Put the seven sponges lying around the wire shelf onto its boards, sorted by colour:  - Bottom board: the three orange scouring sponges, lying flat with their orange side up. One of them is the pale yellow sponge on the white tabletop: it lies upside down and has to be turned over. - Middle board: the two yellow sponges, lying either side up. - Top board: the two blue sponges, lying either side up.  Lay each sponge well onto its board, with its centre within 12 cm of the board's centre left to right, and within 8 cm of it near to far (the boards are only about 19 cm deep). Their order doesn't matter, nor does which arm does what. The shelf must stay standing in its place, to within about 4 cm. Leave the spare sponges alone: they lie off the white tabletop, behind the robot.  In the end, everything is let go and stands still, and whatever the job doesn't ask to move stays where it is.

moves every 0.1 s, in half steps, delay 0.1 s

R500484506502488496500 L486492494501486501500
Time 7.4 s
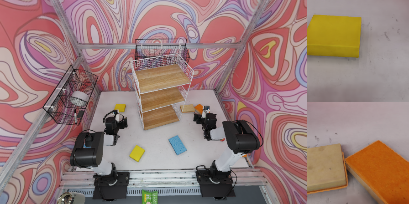C551 R591706388503537593600502496091 L435705381503545589600495499091

R497468511503474492500 L474484486504470502500
R505462514498464489500 L469478471504458502500
R515452516494458487500 L468470459506450500500
R518458514487456485500 L465470449507446499500
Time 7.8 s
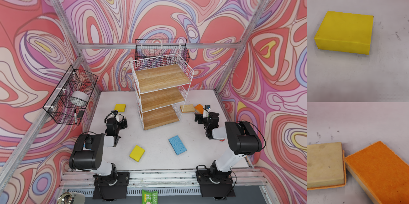C551 R594704389497539592600498504091 L433703378493545589599496510091

R514476504480454486500 L459476443504442499500
R506492495474452489500 L457486434503438497500
R503500489471452491500 L456490430502438496500
R501500483472454493500 L456496421500436494500
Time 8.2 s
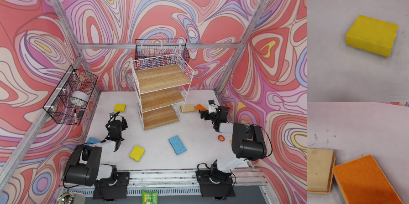C551 R600699392485546587598492520091 L430698370473541587594494532091

R501498483473456494500 L454500415500436494500
R500502479473458494500 L452508411497436494500
R498508477473460497500 L451514407496436496500
R496516474470464500500 L449520404495438497500
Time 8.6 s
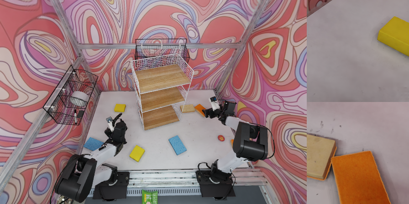C551 R604695393475556579592489537091 L427697360454542578583488555091

R496520471470466503500 L451520404493440498500
R493518471473470506500 L451516407493444501500
R493514471476472506500 L454514410493446504500
R490514471478476509500 L453518408490450507500
